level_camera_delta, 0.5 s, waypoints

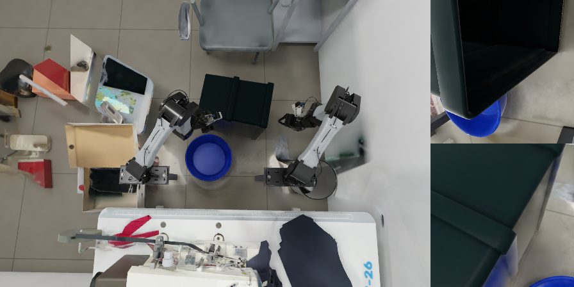R 1 1175 318, 73 61 31, 32 9 -94, 56. L 386 1232 318, -50 85 20, 83 53 -18, 65. Camera 1705, 0 99 16, 100 0 0

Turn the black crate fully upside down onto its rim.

R443522499492499498501 L450497529507502510504
